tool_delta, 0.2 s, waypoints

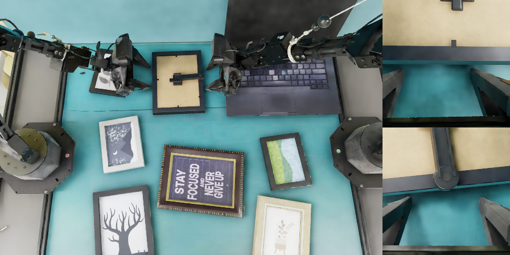R 50 816 410, -69 73 3, 5 1 100, 65. L -141 817 418, 76 64 5, 6 0 -100, 65. Camera 830, 0 96 29, 100 0 0

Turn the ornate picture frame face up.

R502497503501500499500 L499502500499499499500
